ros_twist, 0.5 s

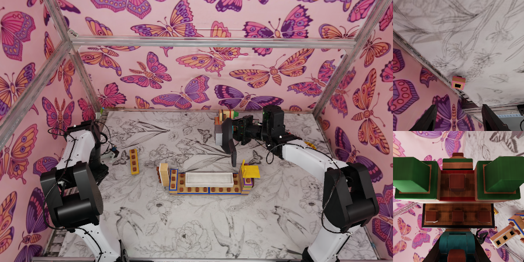R 459 -55 218, 51 80 -33, -52 -2 -85, 31. L 283 452 109, -16 27 -95, -57 -81 -14, 56. Camera -116 71 879, 64 -1 -77, 0 -100 1

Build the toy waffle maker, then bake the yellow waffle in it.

right_twist: {linear: {x: 0.001, y: -0.001, z: 0.000}, angular: {x: 0.00, y: 0.00, z: -0.01}}
right_gripper: {position: 0.016}
left_twist: {linear: {x: -0.022, y: 0.038, z: -0.044}, angular: {x: -0.01, y: 0.10, z: -0.06}}
left_gripper: {position: 0.057}
